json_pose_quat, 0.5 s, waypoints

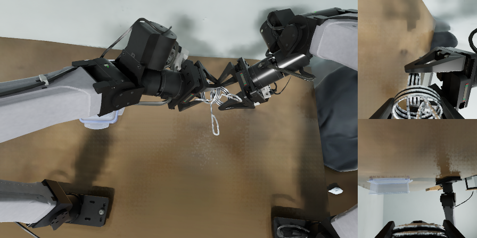R 303 -61 135, -24 76 -61, -96 -26 5, 60. L 298 -26 168, 26 -77 -58, 17 -55 82, 56. Camera 52 -1 565, 39 9 -92, 10 -99 -5
{"right": {"position": [0.303, -0.061, 0.135], "rotation": [0.250, -0.705, 0.554, 0.367], "gripper": 0.060}, "left": {"position": [0.298, -0.026, 0.168], "rotation": [0.453, 0.877, 0.139, 0.076], "gripper": 0.056}}

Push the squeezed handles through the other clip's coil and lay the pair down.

{"right": {"position": [0.304, -0.068, 0.143], "rotation": [0.246, -0.704, 0.554, 0.370], "gripper": 0.084}, "left": {"position": [0.298, -0.026, 0.167], "rotation": [0.453, 0.877, 0.140, 0.078], "gripper": 0.016}}
